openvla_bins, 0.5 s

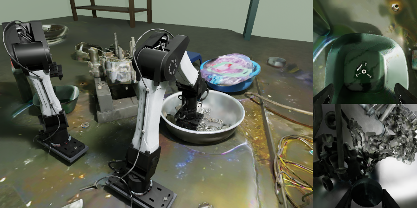R 136 114 832, 8 79 61, 85 27 -46, 42. L -513 -119 948, -20 44 88, 93 -20 31, 88. Camera 565, 0 -86 -52

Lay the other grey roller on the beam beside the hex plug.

95 65 110 133 100 109 99 128 128 128 128 128 128 235
